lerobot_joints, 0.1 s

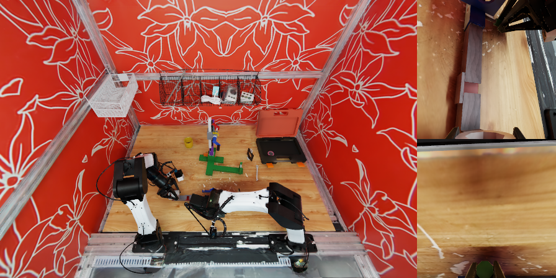R joints 76 114 77 -49 14 -104, 138 46 18, 26 0 -97, 3 100 1, 12. L joints 10 109 61 -79 39 102, 204 228 54, -37 -70 -61, -87 3 49, 48. Camera -138 59 881, 65 1 -76, 0 -100 -1
{"right_j1.pos": 75.7, "right_j2.pos": 113.5, "right_j3.pos": 76.5, "right_j4.pos": -49.1, "right_j5.pos": 14.2, "right_j6.pos": -104.1, "right_grip.pos": 13, "left_j1.pos": 9.6, "left_j2.pos": 109.3, "left_j3.pos": 60.7, "left_j4.pos": -79.1, "left_j5.pos": 38.8, "left_j6.pos": 102.4, "left_grip.pos": 50}

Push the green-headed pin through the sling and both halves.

{"right_j1.pos": 74.9, "right_j2.pos": 113.9, "right_j3.pos": 76.9, "right_j4.pos": -48.5, "right_j5.pos": 14.3, "right_j6.pos": -104.9, "right_grip.pos": 0, "left_j1.pos": 9.6, "left_j2.pos": 109.3, "left_j3.pos": 60.7, "left_j4.pos": -79.1, "left_j5.pos": 38.8, "left_j6.pos": 102.4, "left_grip.pos": 4}
